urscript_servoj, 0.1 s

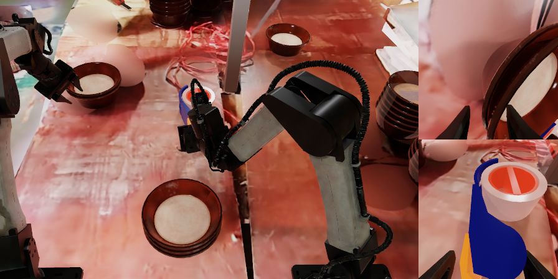R joints 44 119 54 33 25 14, 409 -16 33, 85 23 -48, 27 -96 1, 73. L joints 9 132 111 -52 20 -42, 518 335 59, 32 -30 -90, 67 -60 44, 42. Camera -255 -8 694, 69 -5 -73, -3 -100 4
servoj([0.7628, 2.0749, 0.9415, 0.5821, 0.4315, 0.2411]) # right
rq_move(56) # right
servoj([0.1603, 2.3084, 1.9414, -0.9128, 0.3534, -0.7250]) # left
rq_move(140) # left

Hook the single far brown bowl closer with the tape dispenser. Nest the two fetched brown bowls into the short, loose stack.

servoj([0.7503, 2.0786, 0.9524, 0.5869, 0.4270, 0.2418]) # right
rq_move(57) # right
servoj([0.1589, 2.3092, 1.9371, -0.9010, 0.3453, -0.7321]) # left
rq_move(141) # left
